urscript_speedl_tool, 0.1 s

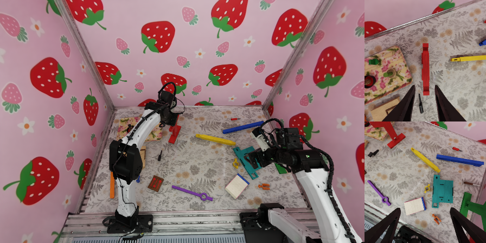R 325 651 344, -25 82 51, 90 0 44, 95. L -63 701 575, 18 87 47, 94 -1 -34, 38. Camera 893, 0 78 63, 100 0 0

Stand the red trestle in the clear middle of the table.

speedl(in_tool([0.000, 0.000, 0.000, 0.00, 0.00, 0.00]), a=5) # right
rq_move(0) # right
speedl(in_tool([0.005, 0.000, 0.008, 0.00, 0.00, 0.00]), a=5) # left
rq_move(152) # left
